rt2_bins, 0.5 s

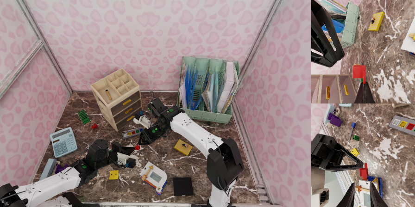R 262 16 187, -15 62 -77, 67 -51 -54, 27. L 245 70 141, 54 -72 -45, -63 1 -78, 2. Camera -103 -57 912, 63 2 -77, 1 -100 -1

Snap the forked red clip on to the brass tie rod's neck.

0 128 128 128 128 128 128 181 129 128 128 128 127 128 255
